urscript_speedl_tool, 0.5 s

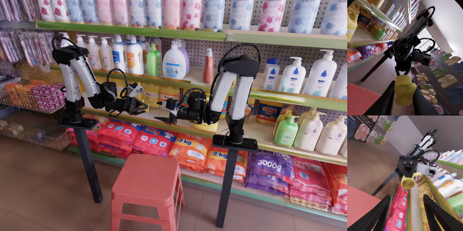R -69 470 838, -98 1 22, 15 -71 69, 66. L -123 461 847, 98 3 -20, -12 -73 -67, 33. Camera 774, 0 51 86, 100 0 0

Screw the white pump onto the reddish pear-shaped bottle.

speedl(in_tool([-0.079, 0.199, -0.123, -0.42, -0.35, 0.28]), a=5) # right
rq_move(1) # right
speedl(in_tool([0.017, -0.007, -0.002, 0.49, -0.48, -0.20]), a=5) # left
rq_move(194) # left
